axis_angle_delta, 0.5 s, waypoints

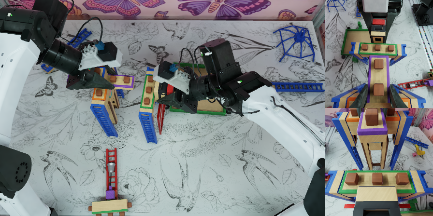R 327 3 209, 11 83 -54, 99 -13 -1, 31. L 336 127 274, -5 -71 -70, -100 9 -1, 31. Camera 3 2 866, 40 0 -92, 0 -100 0

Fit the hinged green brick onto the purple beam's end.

right position: -0.1 0.9 0.0; rotation: 0.87 -0.17 0.47 3.4; gripper: 0.0
left position: -0.4 -3.0 -1.5; rotation: 0.86 0.18 -0.47 0.5; gripper: 0.0
